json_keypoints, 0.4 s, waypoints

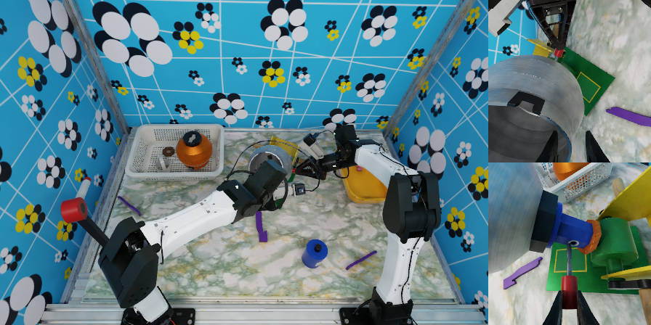R 440 -122 127, 11 83 -55, 87 -35 -35, 15. L 327 -4 193, 66 -31 -68, -74 -14 -66, 29. Camera -126 86 876, 62 -2 -78, -1 -100 2
{"right": {"points": [426.3, -221.4, 192.6, 424.3, -115.7, 133.1, 455.0, -128.0, 120.9]}, "left": {"points": [248.0, 33.8, 275.4, 308.9, -7.3, 177.4, 345.5, -0.5, 209.6]}}

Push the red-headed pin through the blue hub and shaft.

{"right": {"points": [430.6, -218.6, 192.3, 436.6, -115.6, 130.1, 454.0, -122.7, 123.3]}, "left": {"points": [248.0, 33.7, 275.7, 308.6, -7.3, 177.4, 345.7, -0.4, 210.0]}}
